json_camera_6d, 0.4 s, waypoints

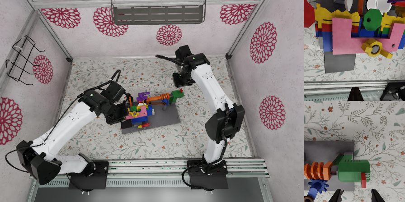R 148 -89 822, -5 23 97, 98 -18 9, 33. L -132 84 757, 30 37 88, 91 -40 -14, 0. Camera 905, -2 -44 -90
{"right": {"position": [0.148, -0.089, 0.822], "rotation": [-0.191, -0.958, 0.212, 0.980, -0.175, 0.092], "gripper": 0.033}, "left": {"position": [-0.132, 0.084, 0.757], "rotation": [-0.298, -0.839, 0.456, 0.907, -0.397, -0.137], "gripper": 0.000}}

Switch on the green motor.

{"right": {"position": [0.159, -0.074, 0.828], "rotation": [-0.197, -0.953, 0.233, 0.980, -0.186, 0.068], "gripper": 0.034}, "left": {"position": [-0.138, 0.092, 0.769], "rotation": [-0.323, -0.851, 0.415, 0.913, -0.395, -0.099], "gripper": 0.000}}
